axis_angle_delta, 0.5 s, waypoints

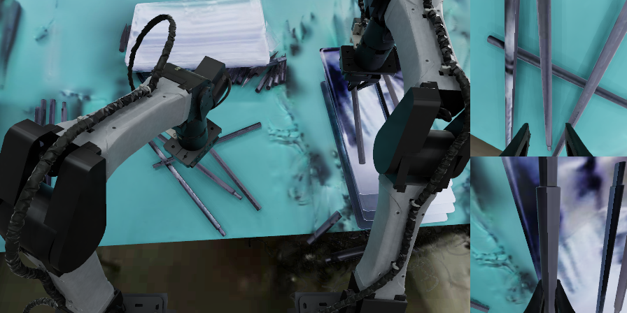R 449 -266 129, 4 -3 -100, -6 -100 2, 12. L 310 75 67, 3 3 -100, 78 -63 1, 38. Camera 3 -1 709, 43 -1 -90, 0 -100 1

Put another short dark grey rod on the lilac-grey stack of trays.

right position: 1.6 -5.7 -3.8; rotation: 0.13 0.26 0.96 9.8; gripper: 0.0
left position: 0.1 0.2 0.1; rotation: 0.59 -0.29 0.76 1.8; gripper: 3.8
